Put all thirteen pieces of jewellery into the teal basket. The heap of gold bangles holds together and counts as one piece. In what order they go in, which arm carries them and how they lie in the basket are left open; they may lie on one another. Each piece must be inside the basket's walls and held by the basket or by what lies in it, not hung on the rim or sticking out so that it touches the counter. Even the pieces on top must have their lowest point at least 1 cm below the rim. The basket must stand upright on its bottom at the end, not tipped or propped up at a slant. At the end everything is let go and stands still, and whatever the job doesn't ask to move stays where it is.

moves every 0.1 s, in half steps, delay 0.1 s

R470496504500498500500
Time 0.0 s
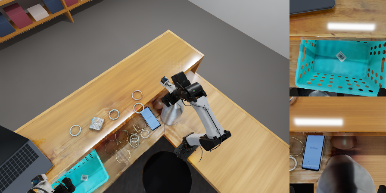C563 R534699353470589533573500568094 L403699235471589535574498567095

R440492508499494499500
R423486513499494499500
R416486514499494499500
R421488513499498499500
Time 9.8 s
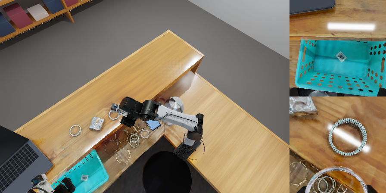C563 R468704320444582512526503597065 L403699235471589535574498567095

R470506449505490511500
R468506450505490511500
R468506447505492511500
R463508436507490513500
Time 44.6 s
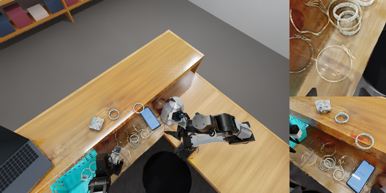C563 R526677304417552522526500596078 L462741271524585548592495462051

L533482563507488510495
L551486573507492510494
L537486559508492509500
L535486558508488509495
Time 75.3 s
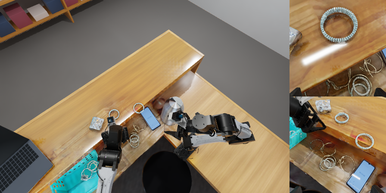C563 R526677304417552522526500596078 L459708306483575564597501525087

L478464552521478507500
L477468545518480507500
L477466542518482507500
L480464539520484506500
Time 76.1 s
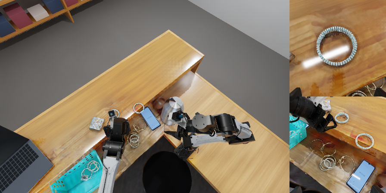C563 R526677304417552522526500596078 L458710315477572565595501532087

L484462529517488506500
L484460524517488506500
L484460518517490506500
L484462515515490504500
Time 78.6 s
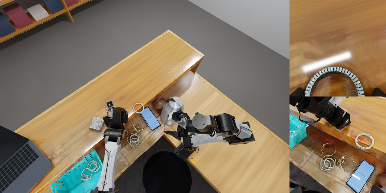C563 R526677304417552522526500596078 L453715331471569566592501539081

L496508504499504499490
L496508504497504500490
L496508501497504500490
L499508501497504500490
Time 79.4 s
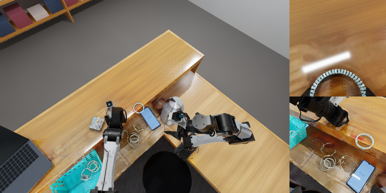C563 R526677304417552522526500596078 L452716332473569567593501537060

L501504499497500500495
L500486500497500500495
L500466497497500500505
L499442496
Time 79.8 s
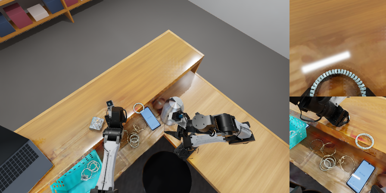C563 R526677304417552522526500596078 L453715333474570567593500537060

L497422491
L496442487
L496476482
L496510479490498501500
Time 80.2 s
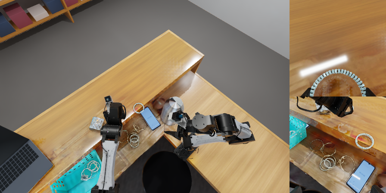C563 R526677304417552522526500596078 L453703334474567570593498536060

L496514484490498501500
L496508490
L494506491
L496498496
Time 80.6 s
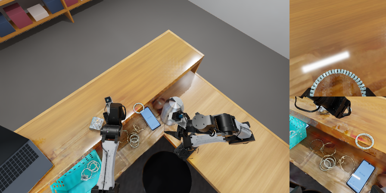C563 R526677304417552522526500596078 L453706333474570566593500536060

L497492497
L496490499
L497490500
L497490500
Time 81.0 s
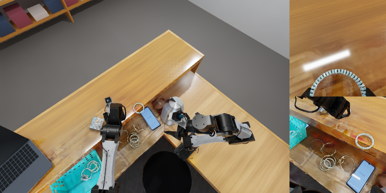C563 R526677304417552522526500596078 L453706332474571565593501536060

L497490500
L497492500
L497492500
L497494500
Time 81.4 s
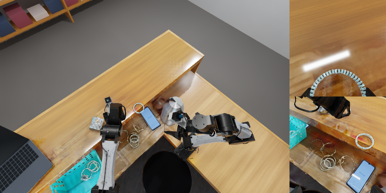C563 R526677304417552522526500596078 L453706332474571566593501536060

hold
hold
hold
hold
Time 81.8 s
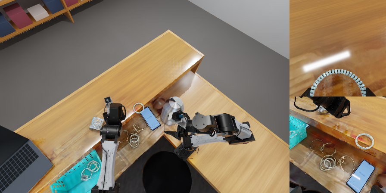C563 R526677304417552522526500596078 L452705332473570566593501537060

hold
L505480468501508501500
L511460437504514501500
L511460408504518501500
L514448405511520500500
L515456413516522499500
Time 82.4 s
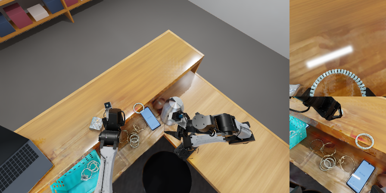C563 R526677304417552522526500596078 L452705322474573564594504534060

L515476446513518499500
L508500451509518497500
L502512448507520499500
L497522428504522499500
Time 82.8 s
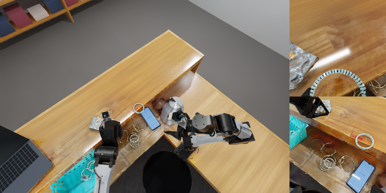C563 R526677304417552522526500596078 L452702310478570568596503528060

L501502443507518499500
L502492448511520497500
L499502445511522497500
L494522428506522497500
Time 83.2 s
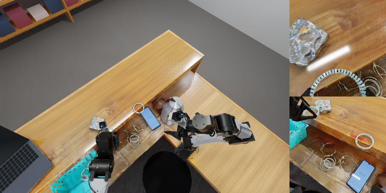C563 R526677304417552522526500596078 L449704298482569570597502523060

L498514446504520499500
L501510452507522499500
L499518448507524499500
L491534431504524499500
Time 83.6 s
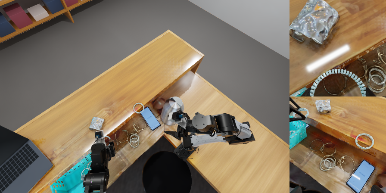C563 R526677304417552522526500596078 L445707288485569571598502519060

L498520446504522499500
L498518455507524499500
L494528456507526499500
L484548443504528499500
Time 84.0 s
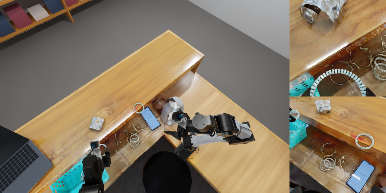C563 R526677304417552522526500596078 L440710278488568572599502515060

L495534457504526499500
L498530466507528499500
L492534469507530499500
L479550456506530497500
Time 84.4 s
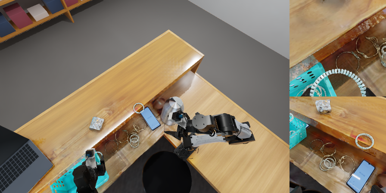C563 R526677304417552522526500596078 L434716269491568572599502510060

L492538469506528497500
L498536475509532497500
L495538474510534499500
L481552466509534497500
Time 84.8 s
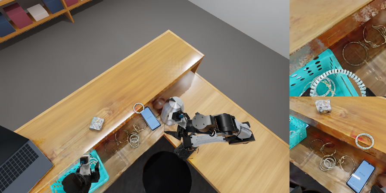C563 R526677304417552522526500596078 L427723262495569572600502506060

L495542477509532497500
L502550490510534496500
L500560494511536497500
L489574491511534495500
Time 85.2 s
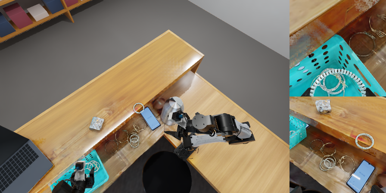C563 R526677304417552522526500596078 L420731257500569572600502499060

L496554496510528496500
L508552511514528497500
L514556526518528499500
L512564527517526497500
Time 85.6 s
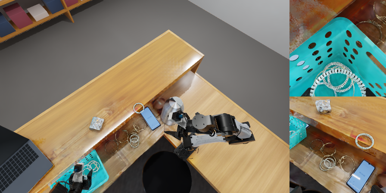C563 R526677304417552522526500596078 L416741255506569572600501491060

L512566524514522495500
L510548524517520497500
L511536523517518497500
L517526517516514496500
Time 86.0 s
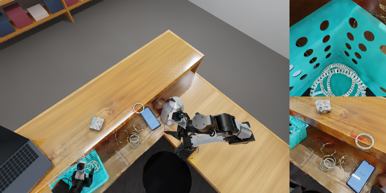C563 R526677304417552522526500596078 L414752258512568572599500484060

L521520513514514495500
L524520510514512495500
L524522510511512492500
L527524507510512490500
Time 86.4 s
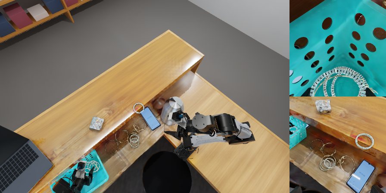C563 R526677304417552522526500596078 L413756260512566574598502482060

L527518507510512490500
L530518507511512492500
L531518506510512490500
L532518505510512490500
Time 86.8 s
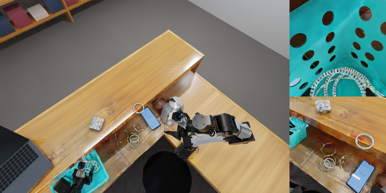C563 R526677304417552522526500596078 L412758261513565575598502482060

L532512505509512489514
L533506502507512490514
L534504500507512490510
L534504500507510490500
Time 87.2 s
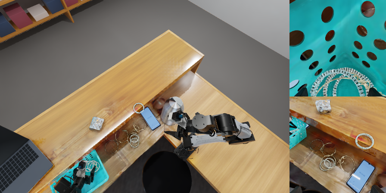C563 R526677304417552522526500596078 L412760261513565575598502481072

L534504500507510490500
L530504499504508490500
L521502499504506493500
L514502500503504494500
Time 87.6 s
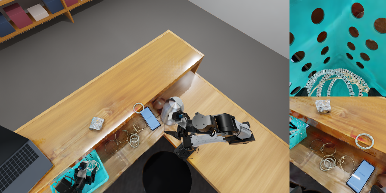C563 R526677304417552522526500596078 L415760261516562576598501478073

L510504499
L504502499
hold
hold
